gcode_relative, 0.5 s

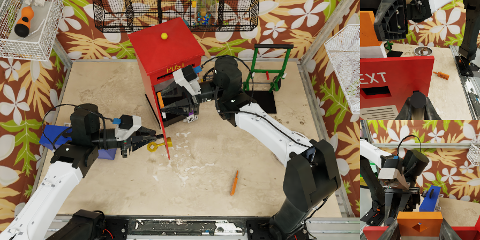R 317 67 328, -27 96 0, 96 27 -1, 46. L 246 102 256, 16 -96 -21, -99 -17 0, 17. Camera -5 10 855, 45 2 -89, 1 -100 -2

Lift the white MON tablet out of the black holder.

T1 G91 G1 X3.4 Y2.1 Z-4.2 A-0.3 B0.9 C0.0 S42.9
T2 G91 G1 X0.0 Y0.0 Z0.0 A0.0 B0.0 C0.0 S1.2
